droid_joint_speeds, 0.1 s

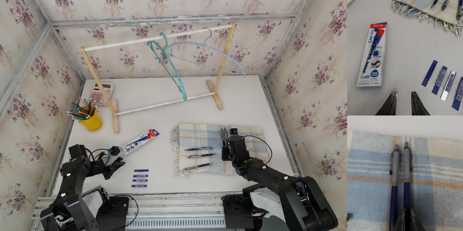R joints 17 65 11 5 12 12, 256 -261 30, 68 -1 -74, 0 -100 2, 8. L joints 26 56 20 -45 51 79, 176 243 76, 43 -66 -62, -84 -55 0, 21. Camera -129 -7 923, 54 1 -84, -1 -100 -2

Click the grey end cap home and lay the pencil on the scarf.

[0.01, -0.02, -0.02, 0.02, 0.01, -0.01, 0.78, 0.00, 0.00, 0.00, 0.00, 0.00, 0.00, 0.76]
